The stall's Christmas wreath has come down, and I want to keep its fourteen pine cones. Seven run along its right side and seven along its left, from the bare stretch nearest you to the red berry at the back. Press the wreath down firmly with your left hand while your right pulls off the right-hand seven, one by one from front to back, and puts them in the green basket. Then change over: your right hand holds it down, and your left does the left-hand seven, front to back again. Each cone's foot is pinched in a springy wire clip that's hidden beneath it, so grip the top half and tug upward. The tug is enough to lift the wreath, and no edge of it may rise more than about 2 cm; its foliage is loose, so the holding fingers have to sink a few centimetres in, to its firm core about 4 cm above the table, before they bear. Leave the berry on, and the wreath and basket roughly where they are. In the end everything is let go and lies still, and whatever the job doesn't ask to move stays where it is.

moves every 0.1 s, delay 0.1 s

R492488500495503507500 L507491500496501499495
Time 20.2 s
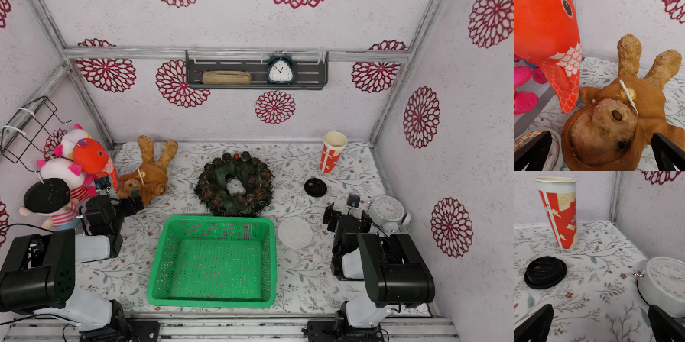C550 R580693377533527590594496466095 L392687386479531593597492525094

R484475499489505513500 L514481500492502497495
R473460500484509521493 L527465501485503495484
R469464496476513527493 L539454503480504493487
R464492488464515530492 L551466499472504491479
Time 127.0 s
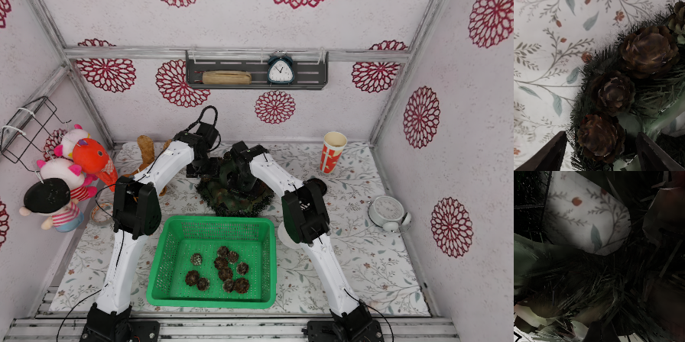C550 R486707392473596504593527477000 L458699412499596530600501499065

R520568483489501485500 L501498500
R520568482489501485500 L501498500
R520568483489501485500 L500498500
R520568483489501485500 L500498500
R520568482489501485500 L500498500
R520568482489501485500 L500498500
R520568482489501485500 L500498500
R520568483489501485500 L500498500
R519567483489501485500 L500498500
R520568483489501485500
R520568482489501485500 L500498500
R520568482489501485500 L500498500500500500460
R520568482489501485500 L500498500500500500460
R520568483489501485500 L500498500500500500460
R519567483489501485500 L501498500500501499465
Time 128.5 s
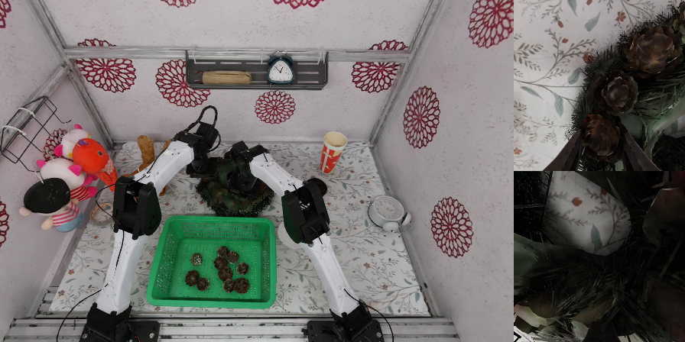C550 R486707392473596504593527477000 L458699412498595530600502500036

R520568482489501485500 L502495501501501499465
R520568482489501485500 L502492502502500499465
R520568482489501485500 L502482505506500498490
R520568483489501485500 L503472508509500497490
R519568483489501485500 L502459506509500497490
R520568483489501485500 L502447503508500497490
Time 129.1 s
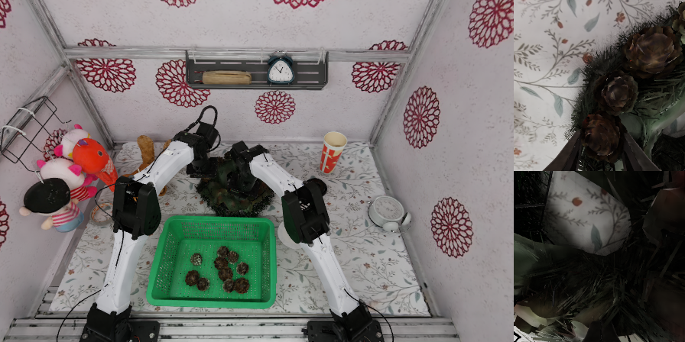C550 R486707392473596504593527477000 L458698412498595530600502500036

R520568482489501485500 L502445501508500497490
R520568482489501485500 L502447500508500497490
R520568482488501485500 L499467494503500499490
R520568482489501485500 L499484493
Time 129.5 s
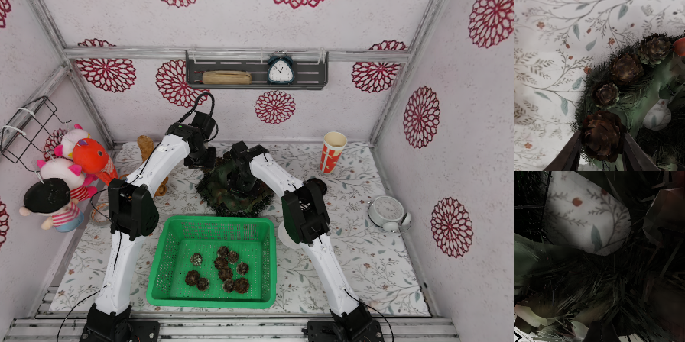C550 R486707392473596504593527477000 L458686414501593537600499499036

R520568482488501485500 L499493494
R520568482488501485500 L500497496
R520568482488501485500 L500497497
R520568482489501485500 L501497498
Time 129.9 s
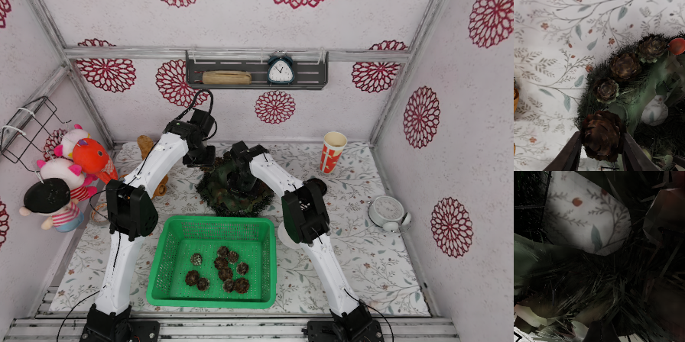C550 R486707392473596504593527477000 L458684413501593537600499499036

R520568482489501485500 L501496499
R520568482489501485500 L501497499
R520567483489501485500 L500498500
R519567483489501485500
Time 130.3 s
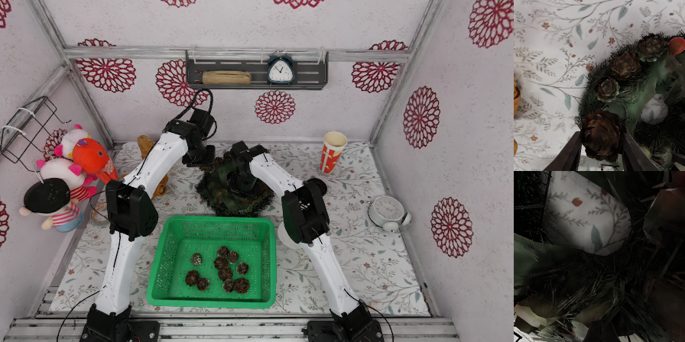C550 R486707392473596504593527477000 L458683412501593537600499499036

R520568482489501485500
R520568482489501485500 L497498486
R520568482488501485500 L494497472499501500490
R520568483489501485500 L491493449498503500490
R520568482489501485500 L493483441501504498490
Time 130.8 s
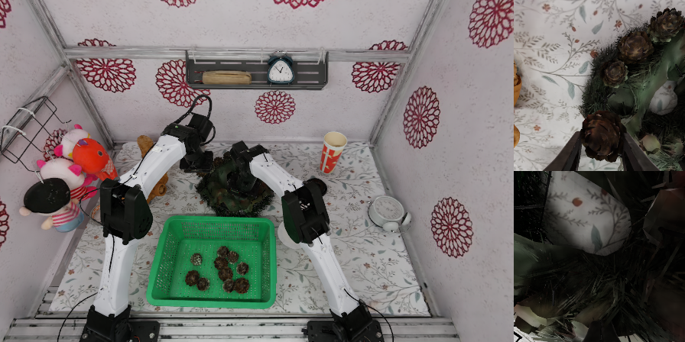C550 R486707392473596504593527477000 L455685405499595531600501499036

R520568482489501485500 L500481433501505497490
R520568482488501485500 L505483432501505497490
R520567483489501485500 L512490431500504497490
R520568482489501485500 L515496428497503498490
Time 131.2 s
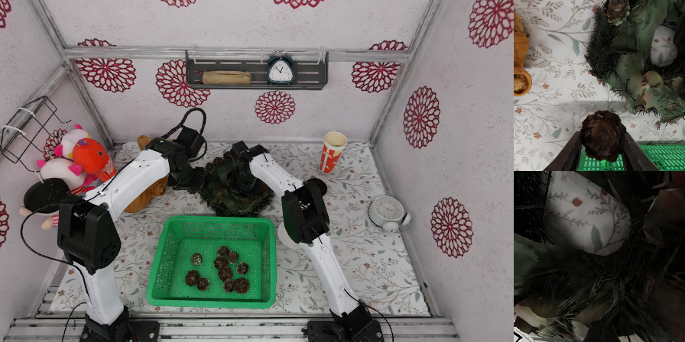C550 R486707392473596504593527477000 L453679381501595530600501494036

R520568482489501485500 L518502427496502499490
R520568482489501485500 L519505426495501499490
R520568482489501485500 L515518429495499500490
R520567483489501485500 L511529436495497501490
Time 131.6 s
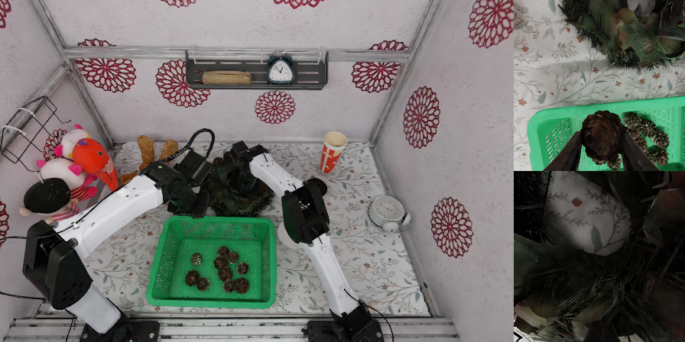C550 R486707392473596504593527477000 L461677357506596528599498486036

R520567483489501485500 L507543448497496502490
R520568482489501485500 L508551459500495501490
R520568482488501485500 L509554467502494500490
R520568482488501485500 L512553471503494499490
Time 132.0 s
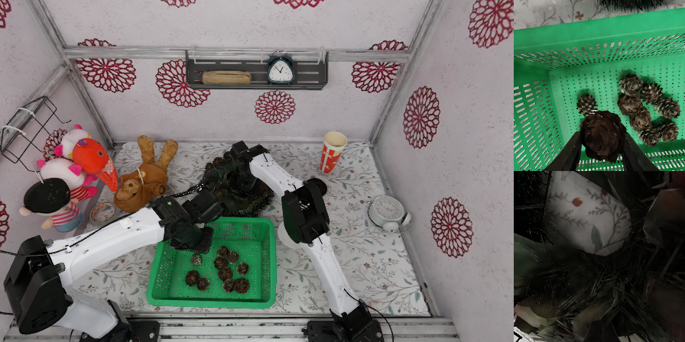C550 R486707392473596504593527477000 L463690336503598521599500484036

R520568482489501485500 L513545479505494497490
R520568482489501485500 L512540483505494497490
R520568482489501485500 L508526493504494497520
R520567483489501485500 L504516501504495499520
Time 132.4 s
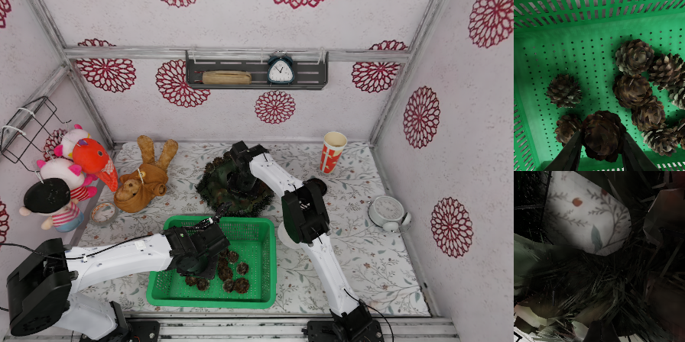C550 R486707392473596504593527477000 L466704326504597522599499485036

R520567483489501485500 L501508505503495500518
R520568482489501485500 L497506504502497502500
R520568482489501485500 L493496512501497503500
R520568482489501485500 L492485521500498504500
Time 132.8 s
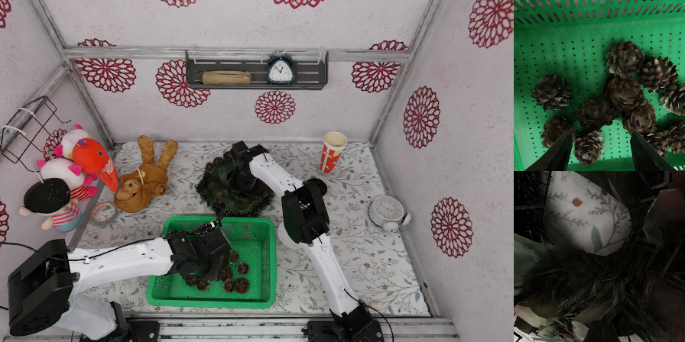C550 R486707392473596504593527477000 L468705326507597525599496487054

R520567483489501485500 L492467538500498504500
R520567483489501485500 L492454548500500504500
R520568482489501485500 L488453552498502505500
R520568482489501485500 L485458550496504507500
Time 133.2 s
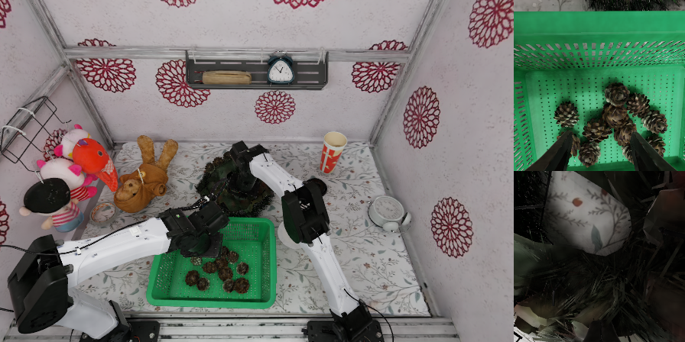C550 R486707392473596504593527477000 L469690341509595530599493492054

R520568482489501485500 L483472554495507508500
R520567482489501485500 L483484559496510508500
R520567483489501485500 L484502565498513507500
R520567483489501485500 L486513569500515506500
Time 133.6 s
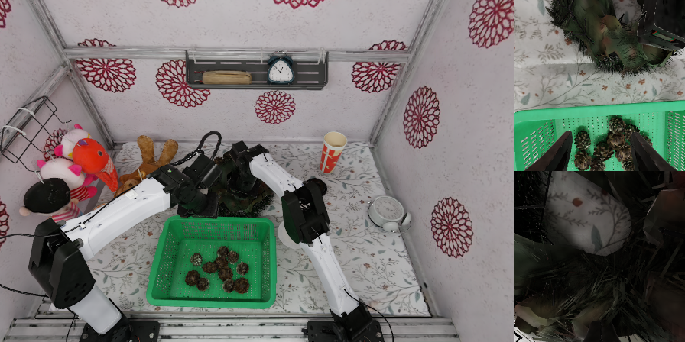C550 R486707392473596504593527477000 L466677363508594532599495491054

R520568482489501485500 L489519573502517504500
R520568482489501485500 L493519578504518502500
R520568482489501485500 L496517582506518500505
R520567482489501485500 L497516584508518500505
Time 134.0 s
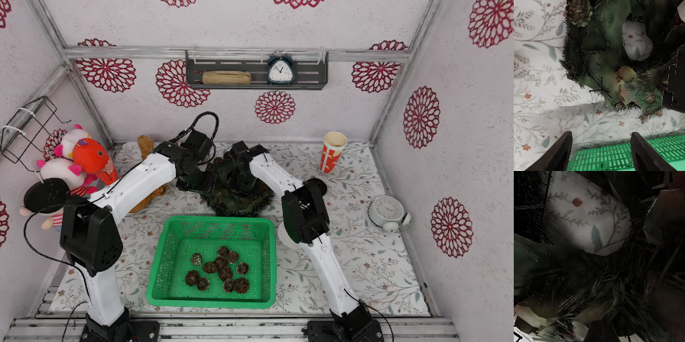C550 R486707392473596504593527477000 L461680386508594533598499480055

R520567482489501485500 L497517581508517499500
R520567483489501485500 L497519577507517500500
R520567482489501485500 L499528559504513500500
R520568482489501485500 L502538542501510501500
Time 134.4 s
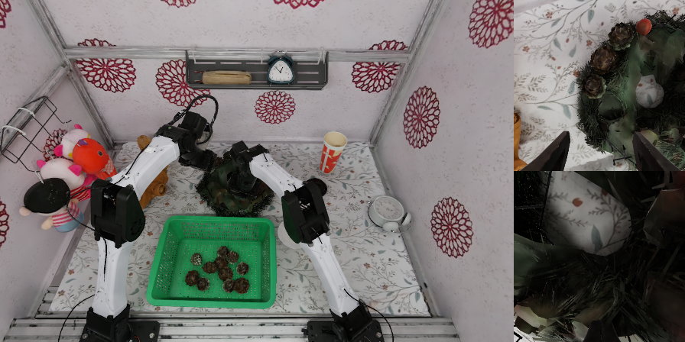C550 R486707392473596504593527477000 L459682413514590541595500467059

R520568482489501485500 L504547521497507501500
R520568482489501485500 L507549516497505500500
R520567482489501485500 L505536511499503500500
R520567483489501485500 L503524510
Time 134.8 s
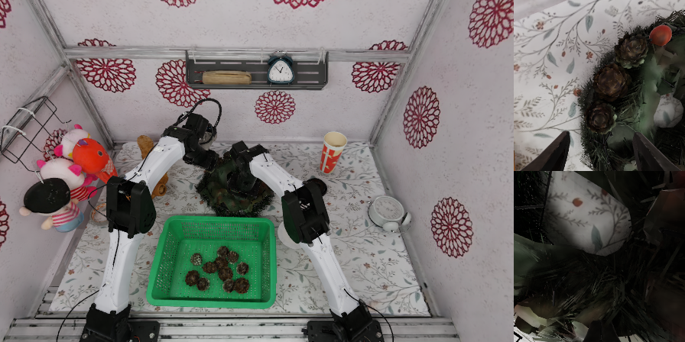C550 R486707392473596504593527477000 L459692420515591539592501462059

R520567483489501485500 L502516507
R520568482489501485500 L502516505
R520568482489501485500 L501517503
R520568482488501485500 L500518502
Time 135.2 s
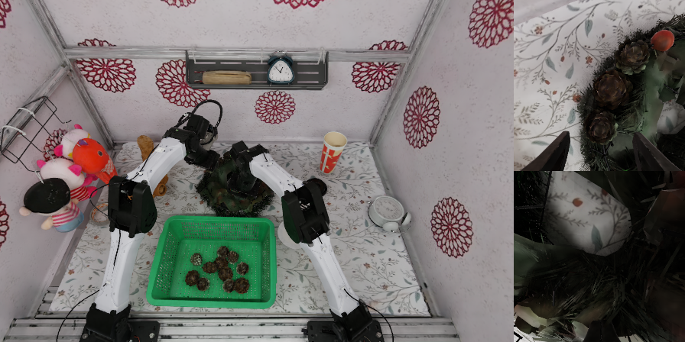C550 R486707392473596504593527477000 L460693422516590541592501461059

R520568482489501485500 L500517501
R520568482489501485500 L500515501
R520568482489501485500 L500510501
R520567483489501485500 L499504500
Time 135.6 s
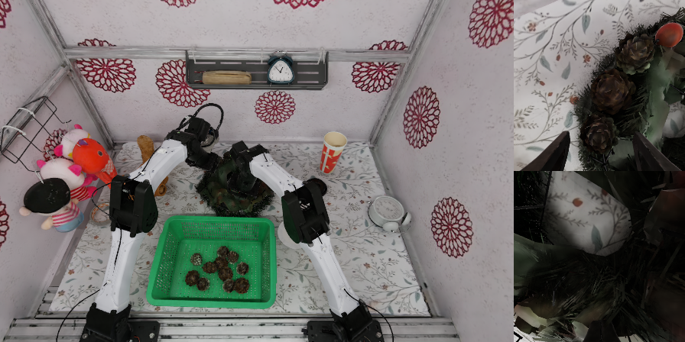C550 R486707392473596504593527477000 L460697422516590540592501460059

R520567482489501485500
R520568482489501485500 L499497500
R520568482488501485500 L499496501
R520568482489501485500 L499496501
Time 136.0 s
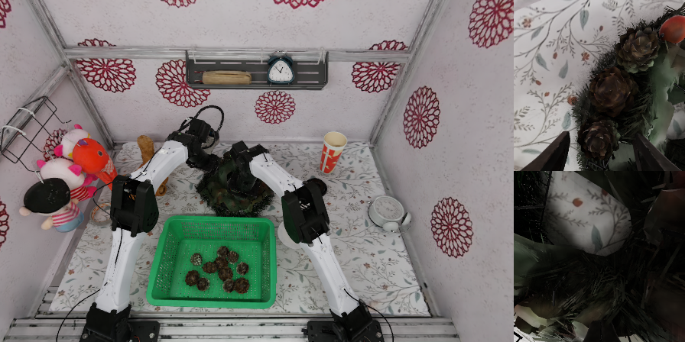C550 R486707392473596504593527477000 L460699422516591539592501460059

R520568482489501485500 L499496501
R520568482488501485500 L499496500
R520567482489501485500 L500496500
R520568482488501485500 L500496500
R520568482488501485500 L500496500
R520568482489501485500 L500496500
R520568482489501485500 L500496500
R520568482489501485500 L500496500
R520567482489501485500 L500496500
R520567482489501485500 L500496500
R520567482489501486500 L500497500
R520567482489501486500 L500495501500500500460
R520567483489501485500 L500494502500500500460
R520567483489501485500 L500495502500500499460
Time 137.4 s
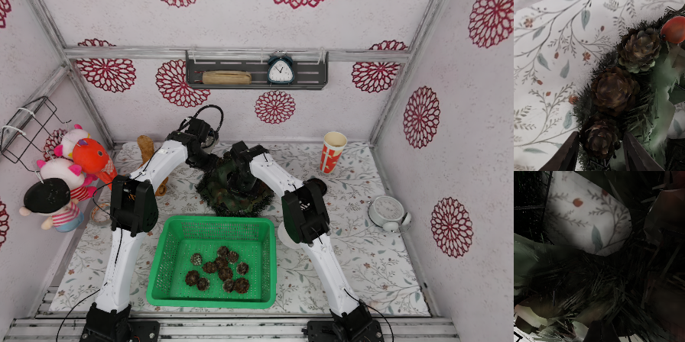C550 R486707392473596504593527477000 L460698422516591539592501460035

R520568482488501485500 L500500502500500500472
R520568482488501485500 L501499503501500499472
R520568482488501485500 L501496504502500499472
R520568482488501485500 L503485508506500498490
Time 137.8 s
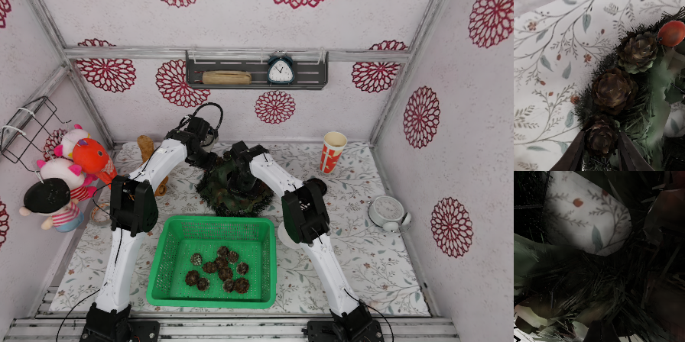C550 R486707392473596504593527477000 L460697422516591539592501460029

R520568481488501485500 L505474513510500496490
R520568482488501485500 L504460510510500496490
R520568482488501485500 L503447508511500496490
R520568481488501485500 L502442505511500496490
R520568482488501485500 L501443501510500496490
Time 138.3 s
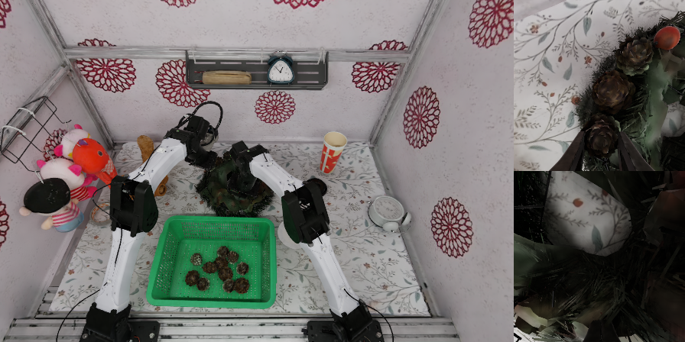C550 R486707392473596504593527477000 L460693423517589542592501460029

R520568482488501485500 L499461497506500497490
R520568481488501485500 L498482497
R520568481488501485500 L499496498
R520568481488501485500 L499499498
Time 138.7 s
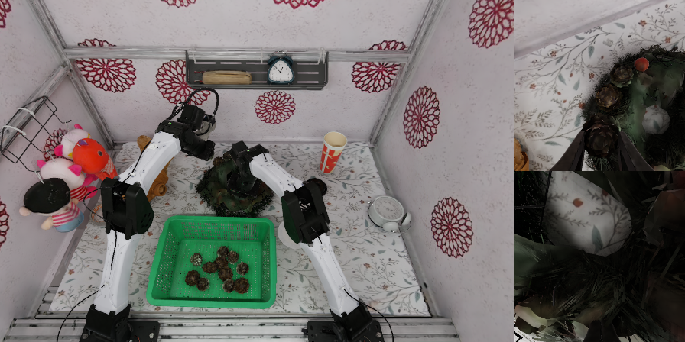C550 R486707392473596504593527477000 L460681424520585548592501460029

R520568481488501485500 L500499498
R520568481488501485500 L500499498
R520568481488501485500 L500499499
R520568481488501485500
R520568482488501485500
R520568481488501485500
R521568481488501485500 L500498499
R520568481488501485500 L500498499
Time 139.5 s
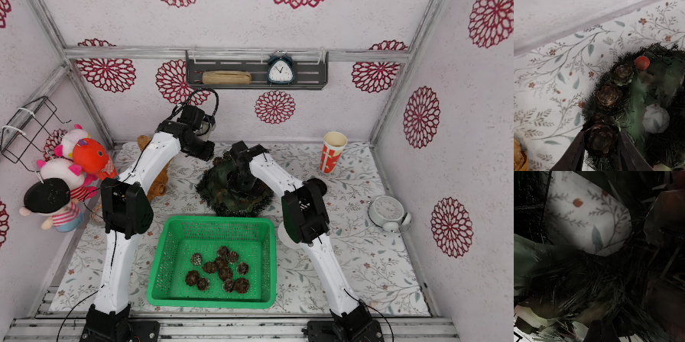C550 R486707392473596504593527477000 L460681424520586548592501460029

R520568481488501485500 L500497500
R521568481488501485500
R520568481488501485500
R520568481488501485500
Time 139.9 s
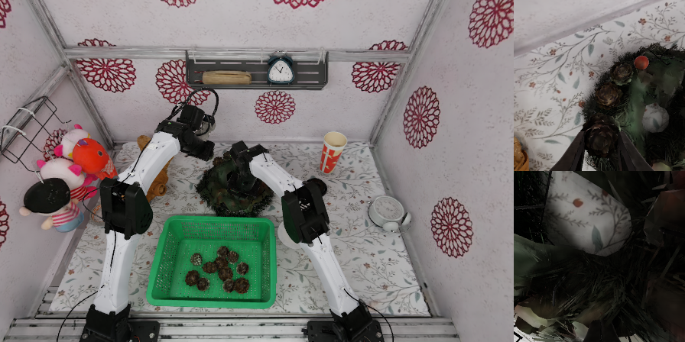C550 R486707392473596504593527477000 L460681423520586548592501460029

R520568481488501485500
R520568481488501485500 L498498486
R520568481488501485500 L496498471500501501490
R521568481488501485500 L494496448
R520568481488501485500 L497488439505501500490
R520568481488501485500 L501486433506501500490
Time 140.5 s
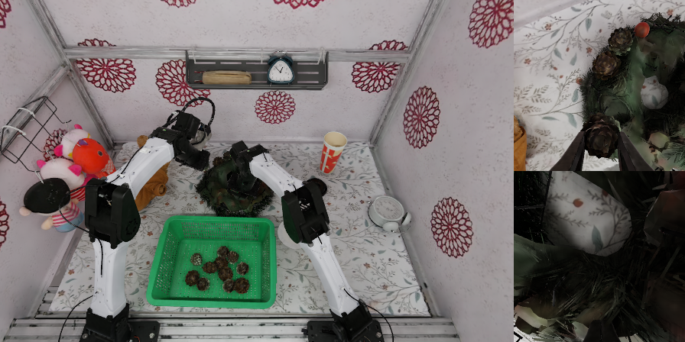C550 R486707392473596504593527477000 L456683409518589542592500460029

R521568481488501485500 L507487433507501500490
R520568481488501485500 L511492434507501500490
R520568481488501485500 L510498432505500501490
R521568481488501485500 L512500431503499501490
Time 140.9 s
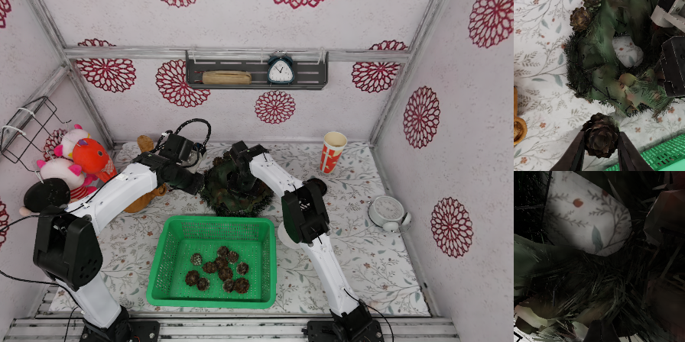C550 R486707392473596504593527477000 L457678383520587545590501456029

R521568481488501485500 L515500431503498501490
R521568481488501485500 L517504430502497502490
R520568481488501485500 L516510429501496503490
R520568481488501485500 L510532443499495503490
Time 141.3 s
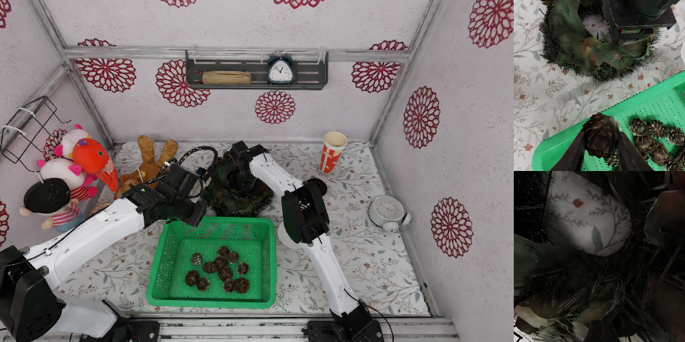C550 R486707392473596504593527477000 L463675357523585547588502452029

R520568481488501485500 L503551457499493504490
R521568481488501485500 L497568480499492504490
R521568481488501485500 L499570497501492502490
R520568481488501485500 L504559508504494499490
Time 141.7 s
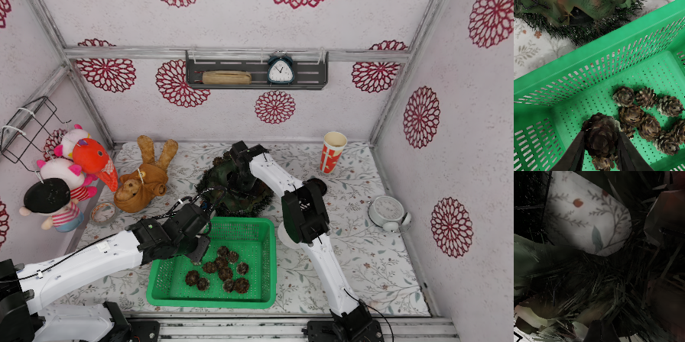C550 R486707392473596504593527477000 L464691340519588543588504453029

R520568481488501485500 L508552511505496498490
R520568481488501485500 L509531511506498498527
R521568481488501485500 L509515510506498498527
R521568481488501485500 L505504508504498499523
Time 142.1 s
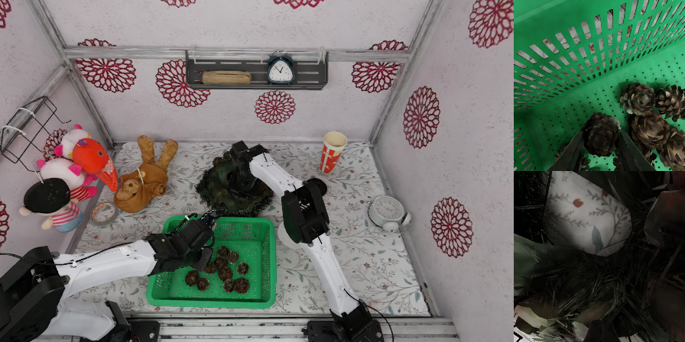C550 R486707392473596504593527477000 L464705341519587545589504455043

R521568481488501485500 L502503504502498501500
R521568481488501485500 L499490504501499503500
R520568481488501485500 L498476507501499503500
R521568481488501485500 L498451513501499503500
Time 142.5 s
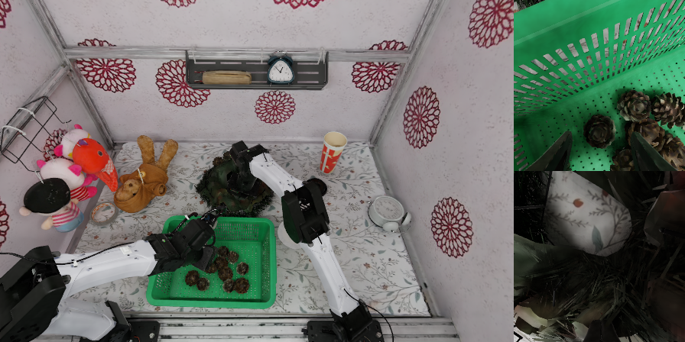C550 R486707392473596504593527477000 L465703342520586546590503456055

R520568481488501485500 L496434518
R521568481488501485500 L489440534499498502500
R521568481488501485500 L482457545497499503500
R520568481488501485500 L478490557494499503500
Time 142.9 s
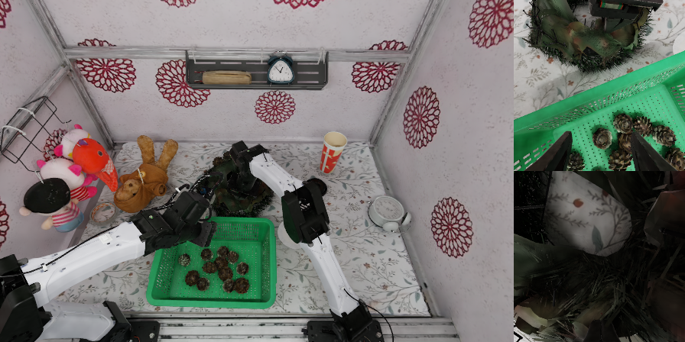C550 R486707392473596504593527477000 L466679353524581553591500459055

R521568481488501485500 L482514565493501503500
R521568481488501485500 L490525570493502501506
R521568481488501485500 L497522576496503498506
R521568481488501485500 L507513582500502494505
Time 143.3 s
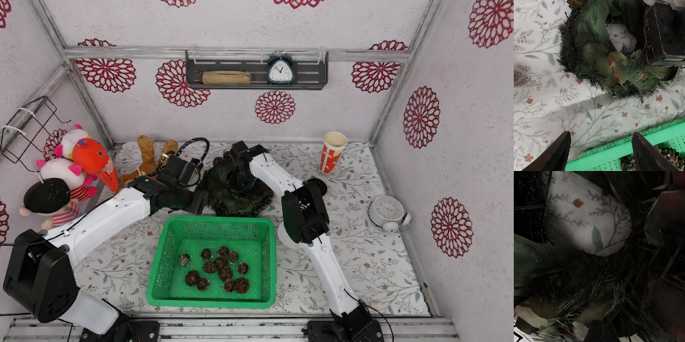C550 R486707392473596504593527477000 L458680375519585549594499466059

R521568481488501485500 L511509586503502493500
R520568481488501485500 L517511586502501493500
R521568481488501485500 L519515585501500493500
R521568481488501485500 L520519578500500494500
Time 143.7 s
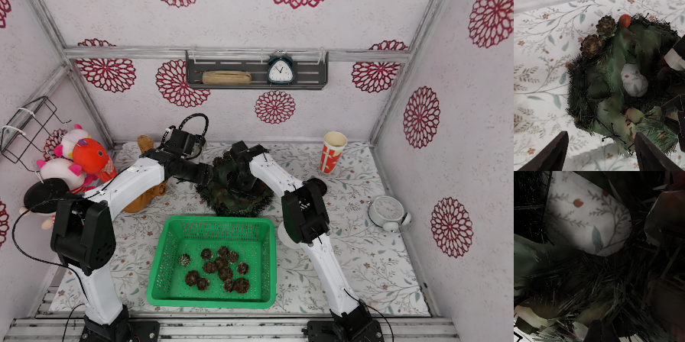C550 R486707392473596504593527477000 L460681403524582552594492468062

R521568481488501485500 L518525569498499495500
R521568481488501485500 L514536550496499497500
R521568481488501485500 L511546536494499499500
R521568481488501485500 L508555521493500500500
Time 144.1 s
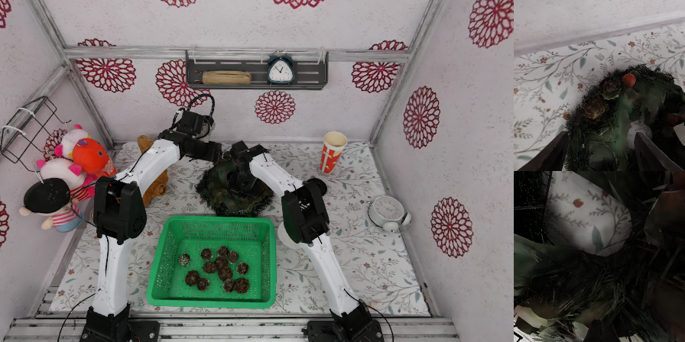C550 R486707392473596504593527477000 L465683426529578556594488468062

R521568481488501485500 L507557517494500500500
R521568481488501485500 L504546510495499500500
R521568481488501485500 L503531509
R521568481488501485500 L503518509
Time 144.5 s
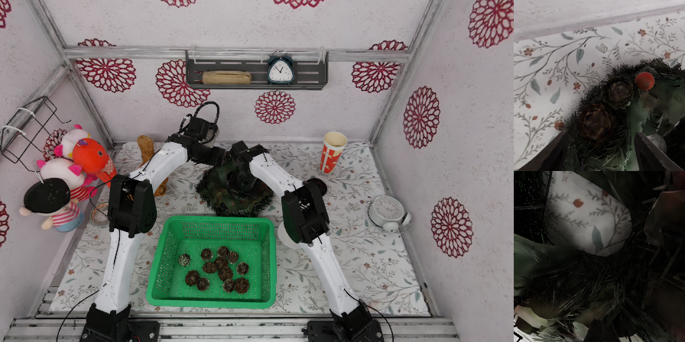C550 R486707392473596504593527477000 L467694429528581551594487468062

R521568481488501485500 L502512509
R521568481488501485500 L502514508
R521568481488501485500 L502517507
R521568481488501485500 L501517505
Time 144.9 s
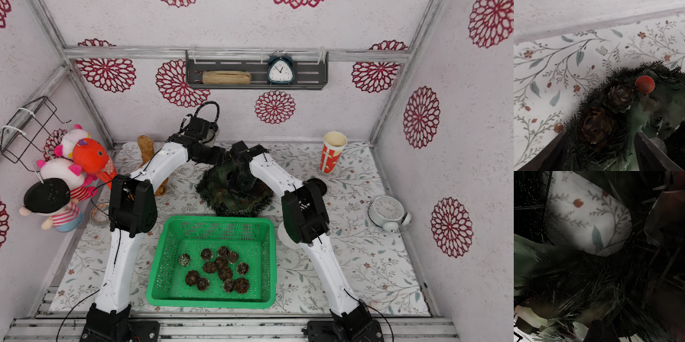C550 R486707392473596504593527477000 L467694430529580552594487468062

R521568481488501485500 L501513503
R521568481488501485500 L500506501
R520568481488501485500
R521568481488501485500 L500497501
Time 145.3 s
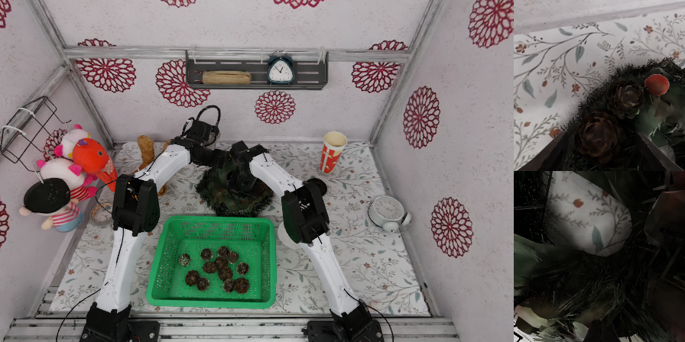C550 R486707392473596504593527477000 L467699431528581551594486469062

R521568481488501485500 L500497500
R521568481488501485500 L500498500
R521568481488501485500
R521568481488501485500
R521568481488501485500
R521568481488501485500
R521568481488501485500
R521568481488501485500
R521568481488501485500 L499499501500501500460
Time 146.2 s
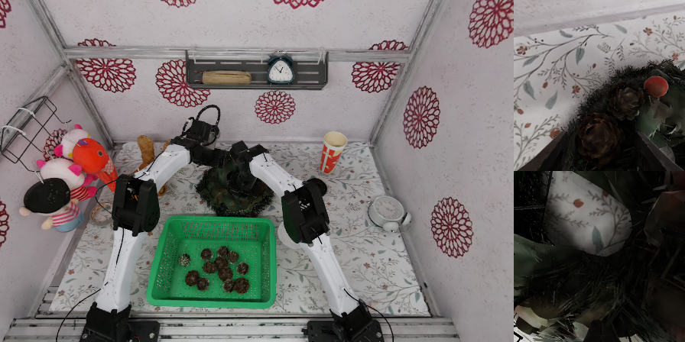C550 R486707392473596504593527477000 L467699431529581551594486469062

R521568481488501485500 L499499502500501500460
R521568481488501485500 L499499502500500501460
R521568481488501485500 L499501500499500501463
R521568481488501485500 L499499501500500501463
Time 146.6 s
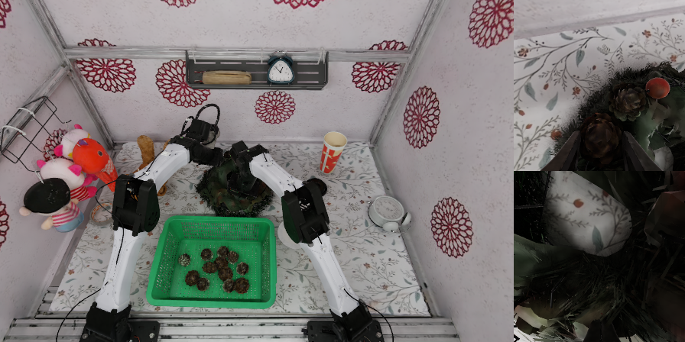C550 R486707392473596504593527477000 L467698432529581551594486469038

R521568481488501485500 L500496503502500500463
R521568481488501485500 L502485507505501499490
R521568481488501485500 L504474512509501497490
R521568481488501485500 L504459511511501496490
R521568481488501485500 L504446511513501496490
R521568481488501485500 L501441506513501496490
R521568481488501485500 L499437500513501496490
R521568481488501485500 L499438501513501496490
R521568481488501485500 L500441502512501496490
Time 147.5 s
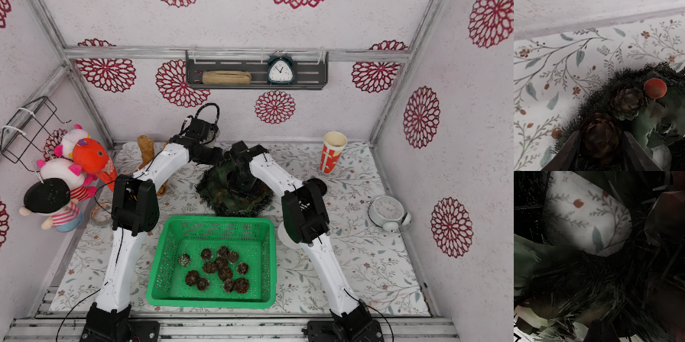C550 R486707392473596504593527477000 L467695432530580552594485469038

R521568481488501485500 L502456503510501497490
R521568481488501485500 L501479500505501499490
R521568481488501485500 L501490499
R521568481488501485500 L501491498
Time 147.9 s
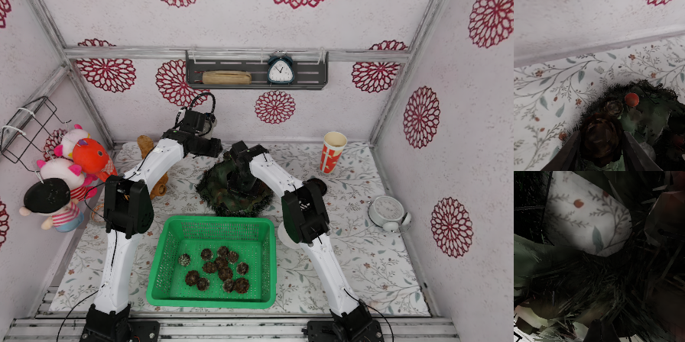C550 R486707392473596504593527477000 L467684433532574559593485468038

R521568481488501485500 L500491498
R521568481488501485500 L500491498
R521568481488501485500 L500492499
R521568481488501485500 L501494499
R521568481488501485500 L501498500
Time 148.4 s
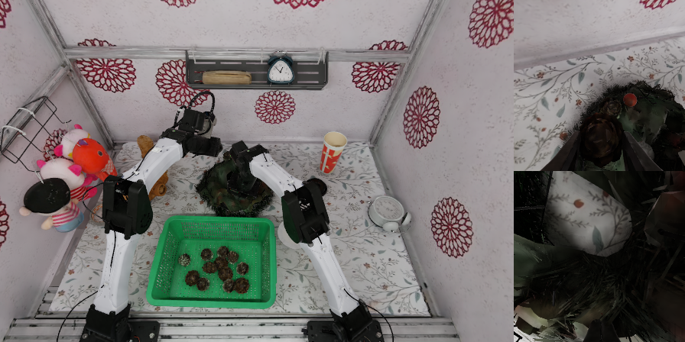C550 R486707392473596504593527477000 L467682433532573560593486467038

R521568481488501485500
R521568481488501485500 L501503499
R521568481488501485500 L501503499
R521568481488501485500 L500503499
R521568481488501485500
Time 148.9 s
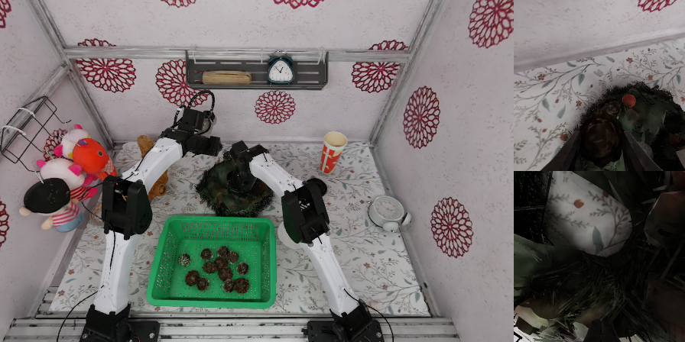C550 R486707392473596504593527477000 L467681433532573560593486467038

R521568481488501485500
R521568481488501485500
R521568481488501485500
R521568480488501485500 L496500485499501502490
R521568481488501485500 L491499469498502503490
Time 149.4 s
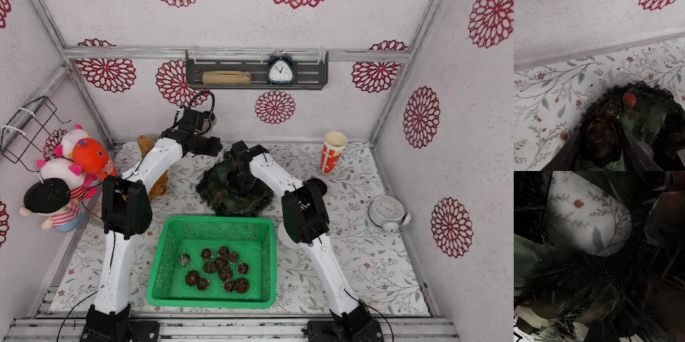C550 R486707392473596504593527477000 L467682432532574560593486467038

R521568481488501485500 L483496445496504506490
R520567481488501485500 L480486434498505506490
R521568481488501485500 L481481427498506507490
R521568481488501485500 L483483425498507508490
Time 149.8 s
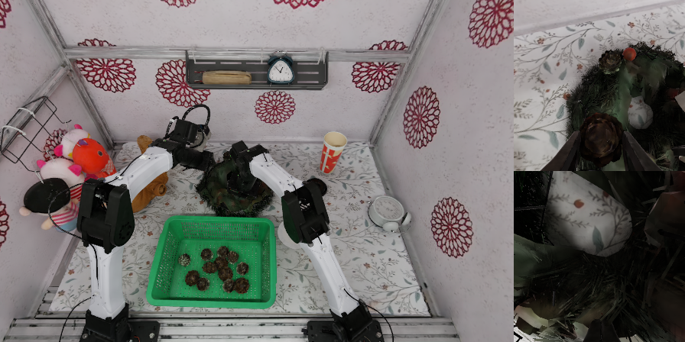C550 R486707392473596504593527477000 L460683412530580552593489465038

R521568480488501485500 L488491423496507510490
R521568481488501485500 L494501417493507512490
R521568481488501485500 L503506413491507512490
R520567481488501485500 L507507412490506513490
